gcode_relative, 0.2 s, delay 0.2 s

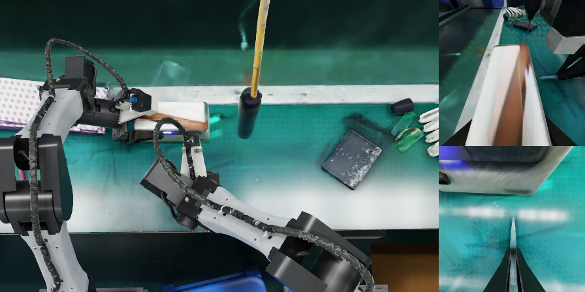R 261 38 20, 41 3 -91, 4 -100 -1, 10. L 385 117 47, 0 -87 -50, -100 0 -1, 66. Camera 60 -12 1054, 26 0 -97, -1 -100 0

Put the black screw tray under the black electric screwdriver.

T1 G91 G1 X0.0 Y0.0 Z0.0 A0.0 B0.0 C0.0 S89.4
T2 G91 G1 X0.0 Y0.4 Z-0.4 A0.0 B0.0 C0.0 S93.2
